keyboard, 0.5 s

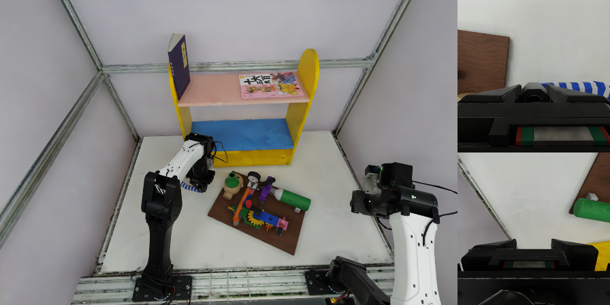R 426 644 313, 15 90 41, -96 4 26, 50. L -127 771 456, -4 98 -18, -95 1 30, 27. Camera 877, -1 76 65, 100 2 0

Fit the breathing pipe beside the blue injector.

R> a74 f5 s25 k5 q39 l10 L> d19 r17 s27 i1 q35 l11 x12
